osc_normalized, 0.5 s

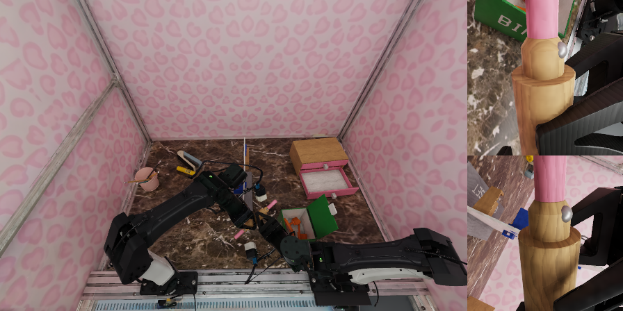R 164 -26 202, 83 50 -22, -1 42 91, 27. L 150 10 191, -25 -57 -78, -80 -32 50, 48. Camera -114 59 873, 64 1 -77, -1 -100 -2

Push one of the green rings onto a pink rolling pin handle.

[0.012, -0.014, -0.008, -0.008, 0.001, -0.009, 0.61, 0.088, 0.179, 0.258, -0.016, -0.013, 0.010, -0.06]
